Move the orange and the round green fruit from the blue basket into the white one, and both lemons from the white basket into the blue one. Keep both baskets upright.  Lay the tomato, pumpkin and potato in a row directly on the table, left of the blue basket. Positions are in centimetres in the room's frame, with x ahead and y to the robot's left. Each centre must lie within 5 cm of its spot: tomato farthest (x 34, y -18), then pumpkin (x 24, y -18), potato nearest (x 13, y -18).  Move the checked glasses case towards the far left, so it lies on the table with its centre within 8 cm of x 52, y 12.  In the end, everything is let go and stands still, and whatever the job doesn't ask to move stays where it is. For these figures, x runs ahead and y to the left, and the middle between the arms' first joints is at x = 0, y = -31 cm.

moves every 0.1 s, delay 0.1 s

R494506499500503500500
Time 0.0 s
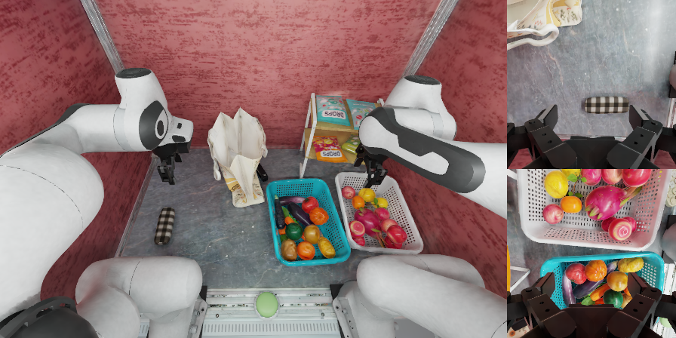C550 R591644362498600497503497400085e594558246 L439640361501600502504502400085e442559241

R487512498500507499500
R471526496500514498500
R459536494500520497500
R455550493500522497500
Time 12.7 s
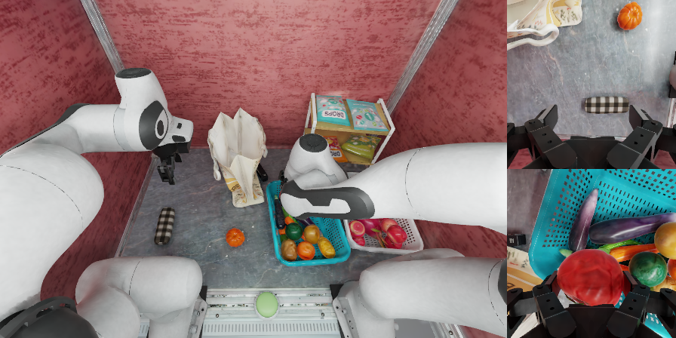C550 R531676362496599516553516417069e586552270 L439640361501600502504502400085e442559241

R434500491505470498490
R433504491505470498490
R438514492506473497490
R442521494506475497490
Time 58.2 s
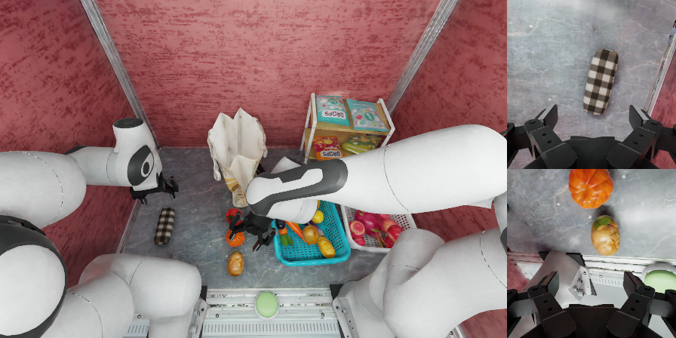C550 R492678316456581461589537475076e589551283 L416676352495599491403493477085e430555256

L490550496499510499500
L496535499499504500500
L498523499
L499507501
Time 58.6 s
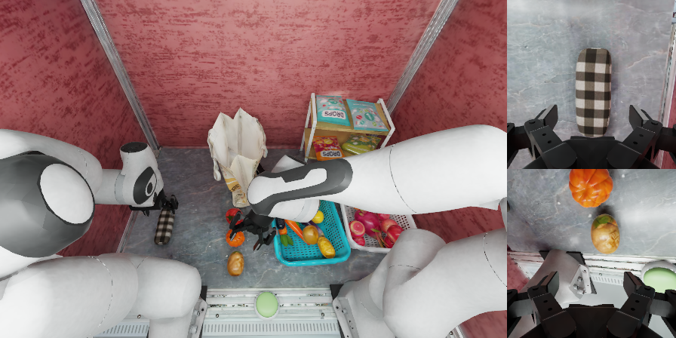C550 R493677316456581461590537475076e590551283 L412694350495599489401494491085e429552272

L500502500
hold
hold
L500507500
L500513499
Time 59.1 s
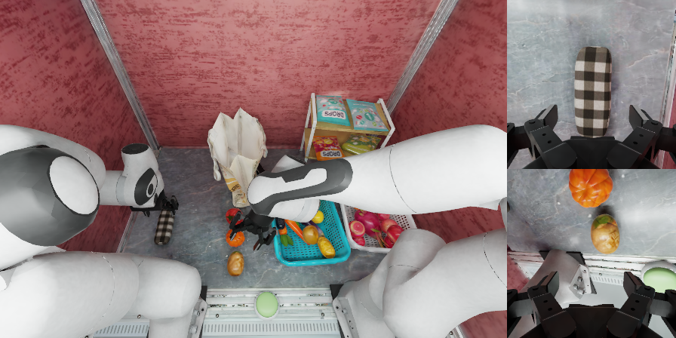C550 R493677316456581461590537475076e590551283 L412695350495599489401494491085e430552275

L499528498501501500500
L499537499
L499536498
L499529500
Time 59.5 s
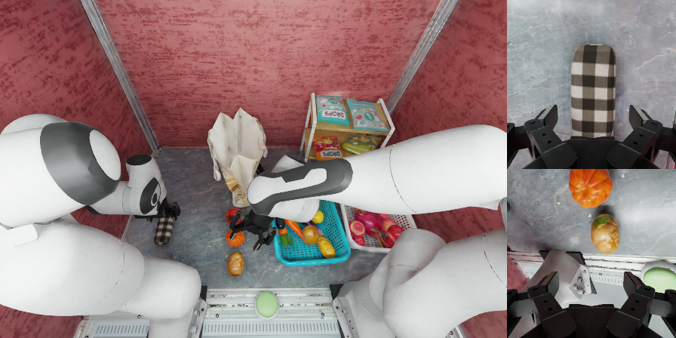C550 R493677316456581461590537475076e590551283 L411707349495599490401494491085e431552288

L499516501
L498512499
L500507500
L500507500
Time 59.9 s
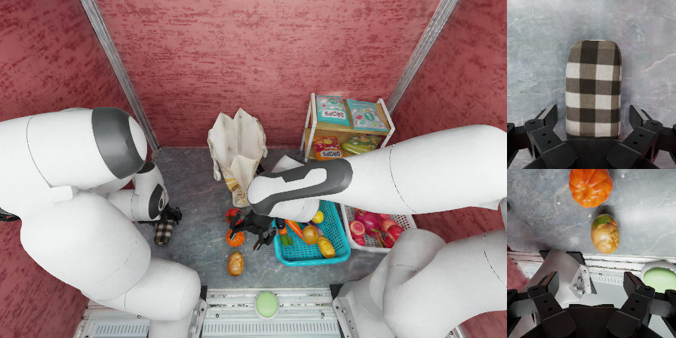C550 R493677316456581461590537475076e590551283 L411714349495599490401494491085e434554300

L500504500
L499502500
hold
hold
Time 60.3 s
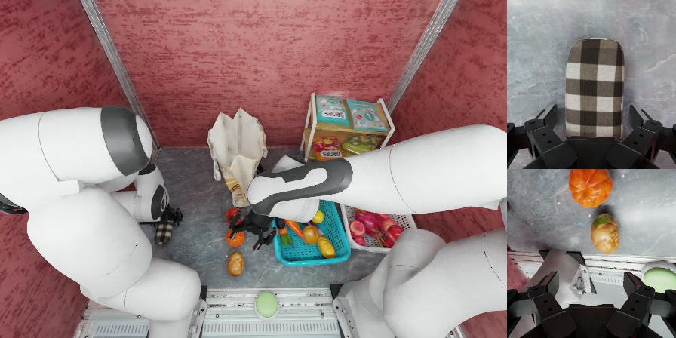C550 R493677316456581461590537475076e590551283 L411715349495599490401494491085e435555303

L500500500500500500460
L500501500500500500460
L500501500500500500460
L500501500500500500460
